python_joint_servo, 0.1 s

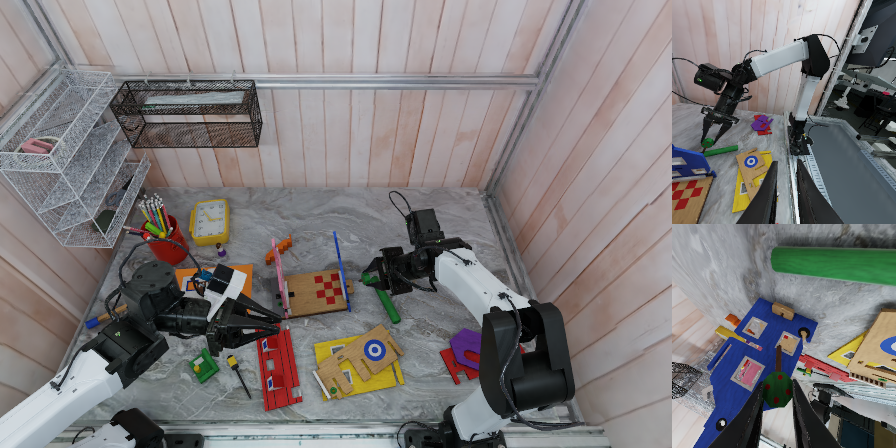R joints 11 90 62 -37 -36 87, 326 -148 133, 23 63 -74, -88 -19 -44, 27. L joints -32 53 38 5 63 -4, 137 40 306, -9 -99 -7, -98 7 20, 21. Camera -124 -62 877, 64 -1 -77, -1 -100 0
right.servo_j([0.193, 1.574, 1.074, -0.653, -0.620, 1.514])
right.gripper.move(0.027)
left.servo_j([-0.550, 0.917, 0.667, 0.083, 1.094, -0.064])
left.gripper.move(0.021)

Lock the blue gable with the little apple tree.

right.servo_j([0.224, 1.718, 1.176, -0.674, -0.587, 1.611])
right.gripper.move(0.016)
